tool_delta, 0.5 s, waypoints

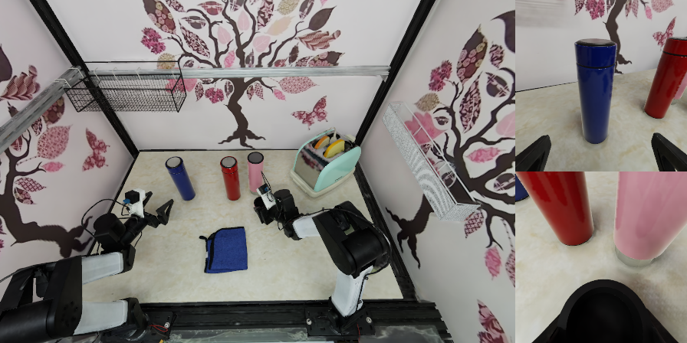R 17 765 454, -53 56 63, 78 4 62, 63. L -352 642 408, 38 9 92, 93 -3 -37, 90. Camera 798, 0 77 64, 100 0 0

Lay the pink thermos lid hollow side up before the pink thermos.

R481502503499499499459 L503489520502499501501
